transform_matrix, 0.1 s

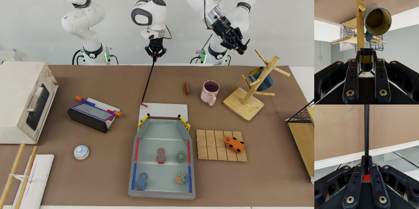R 122 -7 40, 11 -6 -99, -20 -98 4, 9. L 333 386 294, 56 68 -47, -76 65 3, 24. Camera 1060 -9 886, -58 1 -82, 1 100 1
right matrix: 0.974 -0.198 0.108 0.122 -0.193 -0.979 -0.060 -0.007 0.118 0.037 -0.992 0.040; gripper: 0.009
left matrix: -0.321 -0.762 0.563 0.333 -0.339 0.647 0.683 0.386 -0.884 0.028 -0.466 0.294; gripper: 0.024

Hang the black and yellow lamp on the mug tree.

right matrix: 0.974 -0.198 0.108 0.122 -0.192 -0.980 -0.060 -0.006 0.118 0.037 -0.992 0.040; gripper: 0.000
left matrix: -0.295 -0.754 0.587 0.347 -0.343 0.657 0.672 0.401 -0.892 -0.003 -0.452 0.300; gripper: 0.000
